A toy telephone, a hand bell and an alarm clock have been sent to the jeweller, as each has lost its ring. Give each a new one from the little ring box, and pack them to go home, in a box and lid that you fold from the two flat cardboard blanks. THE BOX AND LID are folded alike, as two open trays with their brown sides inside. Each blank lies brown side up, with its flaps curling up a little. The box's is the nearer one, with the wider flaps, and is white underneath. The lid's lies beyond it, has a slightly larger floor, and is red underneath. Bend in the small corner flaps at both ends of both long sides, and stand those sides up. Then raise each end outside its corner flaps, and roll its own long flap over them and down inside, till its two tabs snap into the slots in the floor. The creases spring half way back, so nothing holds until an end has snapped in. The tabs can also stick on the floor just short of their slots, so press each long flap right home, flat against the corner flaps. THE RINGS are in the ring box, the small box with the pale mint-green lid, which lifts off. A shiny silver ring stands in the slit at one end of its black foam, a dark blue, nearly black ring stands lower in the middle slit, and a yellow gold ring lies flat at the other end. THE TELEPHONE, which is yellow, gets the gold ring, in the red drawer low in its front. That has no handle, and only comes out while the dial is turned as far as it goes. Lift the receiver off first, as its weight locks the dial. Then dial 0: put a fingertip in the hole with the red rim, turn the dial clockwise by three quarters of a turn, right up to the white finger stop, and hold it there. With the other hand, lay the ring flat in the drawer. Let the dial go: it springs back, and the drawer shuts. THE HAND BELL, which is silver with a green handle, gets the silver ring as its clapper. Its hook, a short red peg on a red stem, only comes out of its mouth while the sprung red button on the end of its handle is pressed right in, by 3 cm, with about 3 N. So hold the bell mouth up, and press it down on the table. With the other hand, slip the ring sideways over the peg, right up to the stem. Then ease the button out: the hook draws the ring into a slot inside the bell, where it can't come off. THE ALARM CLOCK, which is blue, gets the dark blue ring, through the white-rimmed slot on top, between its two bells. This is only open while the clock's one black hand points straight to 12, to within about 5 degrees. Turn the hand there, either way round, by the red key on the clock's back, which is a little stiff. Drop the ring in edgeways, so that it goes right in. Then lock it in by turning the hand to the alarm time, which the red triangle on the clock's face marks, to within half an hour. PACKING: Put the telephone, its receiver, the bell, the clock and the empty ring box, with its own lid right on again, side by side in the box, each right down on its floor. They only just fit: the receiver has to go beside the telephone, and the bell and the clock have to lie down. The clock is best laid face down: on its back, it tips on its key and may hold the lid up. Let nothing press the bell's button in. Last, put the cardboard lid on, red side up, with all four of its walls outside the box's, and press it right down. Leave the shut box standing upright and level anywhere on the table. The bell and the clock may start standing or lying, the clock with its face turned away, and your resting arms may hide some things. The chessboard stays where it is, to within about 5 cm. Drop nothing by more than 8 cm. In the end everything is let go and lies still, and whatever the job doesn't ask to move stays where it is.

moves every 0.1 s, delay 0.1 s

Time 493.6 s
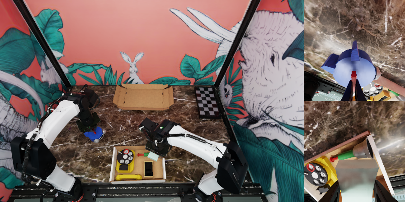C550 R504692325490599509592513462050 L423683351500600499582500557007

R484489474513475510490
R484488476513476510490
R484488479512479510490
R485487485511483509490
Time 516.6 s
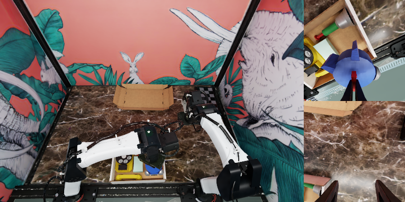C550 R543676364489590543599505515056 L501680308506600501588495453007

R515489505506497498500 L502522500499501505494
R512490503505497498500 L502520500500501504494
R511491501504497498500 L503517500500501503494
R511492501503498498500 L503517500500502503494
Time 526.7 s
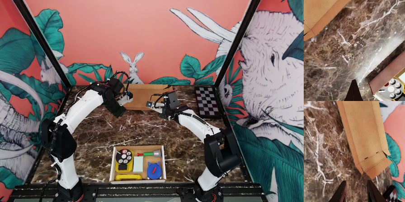C550 R512685389472571564527442577030 L457681375521597515571496429000

R475512517510487490500 L481488540510512496500
R475520520510488491500 L489488528508510496500
R475527521510488491500 L497490516506507496500
R480539519508491493500 L503491505503505496500
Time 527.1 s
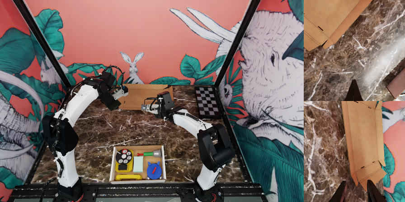C550 R505689393470568566512434574030 L450680386522595520565501424000

R486543517505494495500 L506491502502504496500
R490541513504497497500 L506491502502503496500
R494532507502498498500 L505491502502502496500
R496531503 L505491502502502496500
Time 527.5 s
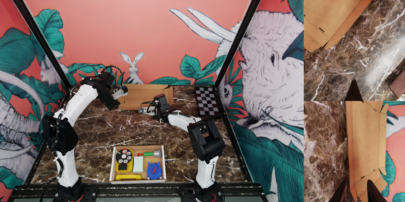C550 R501698399469566568505430571030 L449680387523595520563501423000

R496530502 L505491502502501496500
R496532501 L505491502502501497500
R497535499 L505492502502501497500
R498533498 L505492502502501497500
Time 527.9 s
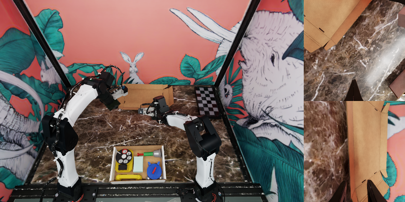C550 R500701401468565569505428569030 L449680387523595520563501423000

R498529498 L505492502502501496500
R498528497 L505491502502501496500
R499528496 L505491502502501497500
R499529496 L505492501501501497500
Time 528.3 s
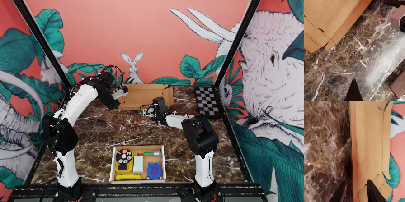C550 R500705402468564570505428569030 L450680387523595521563501423000

R499528495498499498500 L505492501501501497500
R500526495498499498500 L504492501501501497500
R500523494498499498500 L505492501501501497500
R500521493497499498500 L505492501501501497500
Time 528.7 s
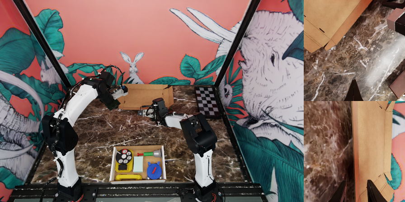C550 R499707403468564570505427569030 L450680387523595521563501423000

R501521493497499498500 L504492501501501497500
R501522493497499498500 L505492501501501497500
R501522493497499498500 L505492501501501497500
R501522493497499498500 L504492501501501497500
R501522493497499497500 L504492501501501497500
R501522493497499497500 L505492501501501497500
R502522493497499497500 L505492501501501497500
R501522493497499498500 L504492501501501497500
R501522493497500498500 L504492501501501497500
R501522493497500498500 L504492501501501497500
R500500500500500500500 L500500500500500500500
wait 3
R500500500 L500499500
R501499500 L500498500
R501500500 L500499500
R501501500 L500500500
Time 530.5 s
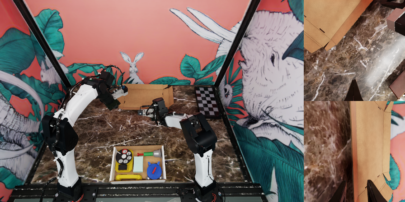C550 R499707403468563570505427568030 L450680387523595521563501423000

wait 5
R500506498 L502496500501500499500
R500510497499500499500 L503494501501501497500
R501513496 L505492501501501497500
R501513496 L505492501501501497500
R501516495498500499500 L504492501501501497500
R501519493497500498500 L504494499500501497500
R501523492496500498500 L503496499
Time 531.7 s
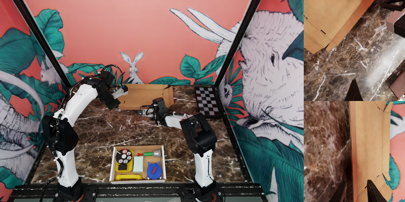C550 R499706403468563571505427568030 L450679387524595522563502423000

R501525491496500498500 L503496499
R501526491496500498500 L503496499
R501525492496500498500 L503496499
R500522493496500498500 L503496499
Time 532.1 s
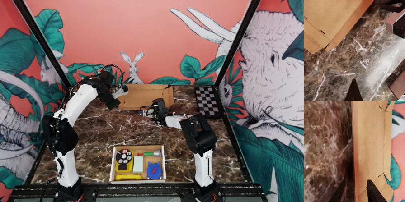C550 R499707403468564570505427568030 L450679387525595521563501422000

R500520494497500498500 L502496499
R500520494497500498500 L501497500
R500520493497500498500
R500520494497500498500
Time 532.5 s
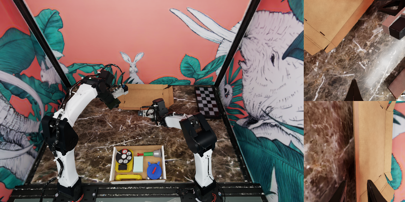C550 R499708403468564570505427568030 L451678387526594521563500422000

R499520493497500498500
R499520493497500499500
R499520493497499499500
R499520493497499499500
R500520493497500498500
R500520493497500498500
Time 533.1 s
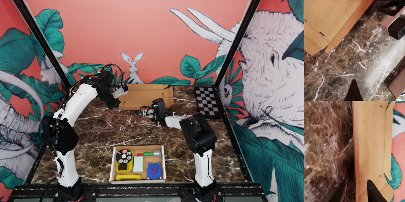C550 R499708403468564570505427568030 L451677387526594521562500422000

R500520493497500498500
R500500500500500500500
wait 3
R500500500 L500499500
R500499500 L500498500
R500500500 L500499500
R500501500 L500501500
L500502499
L500502499
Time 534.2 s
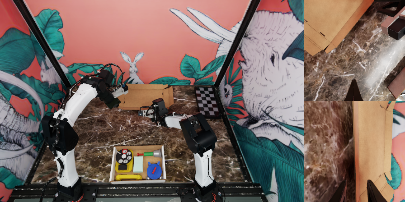C550 R499708403468564570505427568030 L451677387527594521562500422000

L500502499
L499502500
L499502500
L500502499
L500502499
L500502499
L500502500
L500502499
L500502499
L499502500
L499502500
R500500500 L500501499
R500498500 L500500499
R500499500 L500501499
R500501500 L499502500
L500502499
L500502499
L500502499
L500502500
L500502500
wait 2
L500502499
L500502499
L499502500
L499502500
L500502500
L500502499
R500505498 L500502499
R500509497498500499500 L500502499
R500509497 L500502499
R500513495497500499500 L500502499
R500516494496499499500
R500517493496499499500
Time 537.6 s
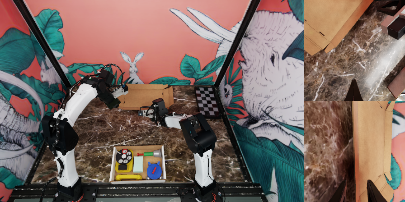C550 R499708403468563570505427568030 L451678387526594521562500422000

R500516494496499499500
R500514495497500499500
R500513496
R500512496
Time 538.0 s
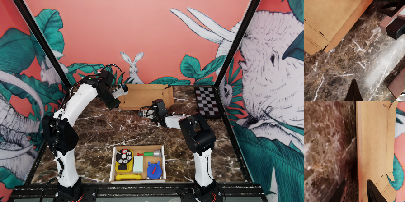C550 R499710403469564570504428569030 L451678387526594521562500422000

R500511497
R500510498
R500510498
R500509499
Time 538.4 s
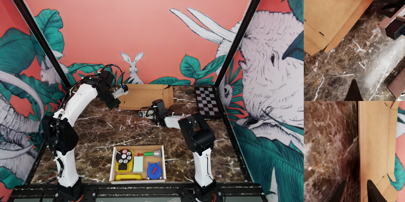C550 R499711403469565569504428569030 L451678387526594521562500422000

R500509499
R500508500
R500507500
R500506500
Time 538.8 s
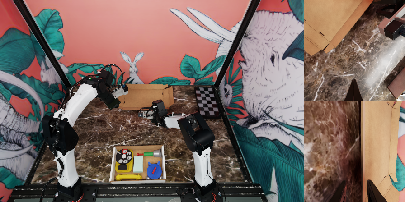C550 R499712402469566569504428570030 L451678387526594521562500422000

R499504500
R499504500
R499504500
R499502500
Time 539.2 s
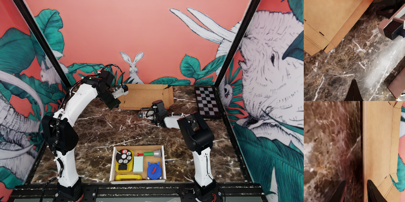C550 R500713402469566569504429570030 L451678387526594521562500422000

R499502500
R499502500
R499502500
R499502500
R499502500
R499502500
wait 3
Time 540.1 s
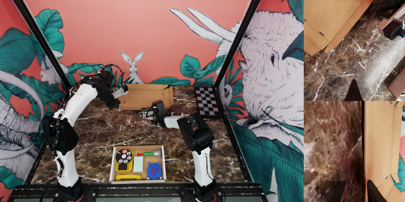C550 R500713402469566568504429570030 L451678387526594521562500422000

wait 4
R498501505
R496501510
R494502514
R494504514499499500500
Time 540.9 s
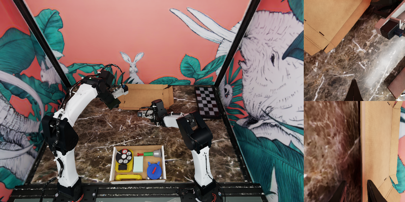C550 R498713405469565569504428569030 L451678387526594521562500422000

R497505507
R498507504497498498500
R500507503497499498500
R500507505497499498500
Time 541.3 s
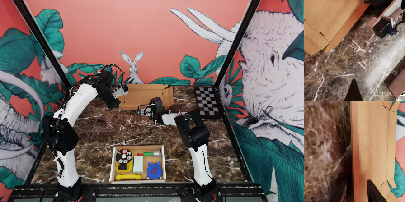C550 R496713409467564570504427569030 L451678387526594521562500422000

R501507503497499498500
R502507502497499498500
R501507502497499498500
R500508504497499498500
